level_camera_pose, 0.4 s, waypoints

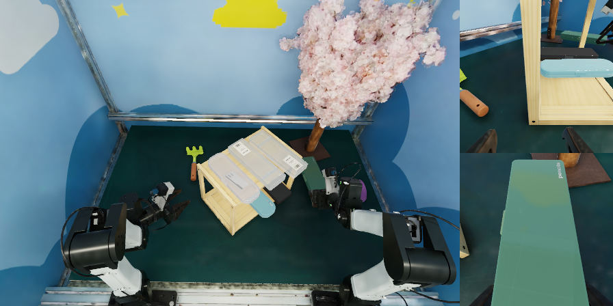R 362 822 501, -12 63 77, 99 0 16, 72. L -156 770 442, 76 16 63, 64 -2 -77, 54. Camera 877, 1 77 64, 100 -1 0
R591705375488563577599500516072 L461693360576516563564498423054

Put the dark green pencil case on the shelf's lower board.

R582697339494564577600500507057
